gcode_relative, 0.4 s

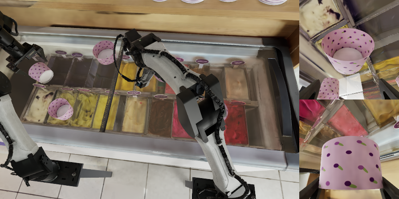R 449 -67 121, 44 -35 -83, 67 75 4, 88. L 401 485 121, -8 -15 -99, 89 -45 0, 93. Camera 28 -88 730, 40 9 -91, 11 -99 -5

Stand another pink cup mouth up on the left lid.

T1 G91 G1 X-2.3 Y32.0 Z17.6 A14.4 B-4.2 C-7.1 S86.3
T2 G91 G1 X0.0 Y0.0 Z0.0 A0.0 B0.0 C0.0 S93.6
